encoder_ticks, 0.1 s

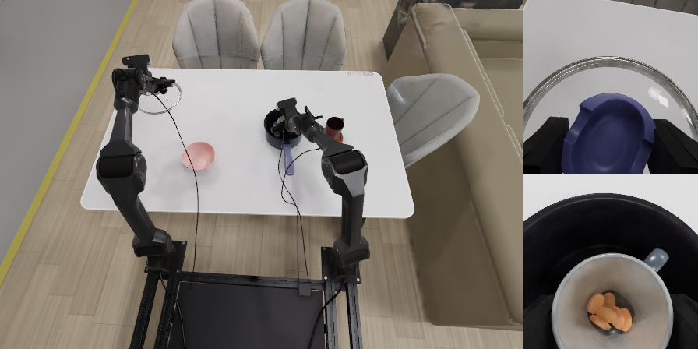R joints 21 119 -86 -4 24 2, 507 -109 85, 58 19 -79, 35 -94 3, 69. L joints 9 108 -108 1 55 -3, 507 359 265, 64 10 -76, 16 -99 0, 52. Camera -193 -46 955, 48 3 -88, 4 -100 -1
2284,3399,1065,2005,2317,2073,69,2146,3272,818,2057,2675,2017,52

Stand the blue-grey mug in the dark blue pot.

2285,3397,1085,2023,2273,2080,28,2142,3273,816,2059,2677,2017,11
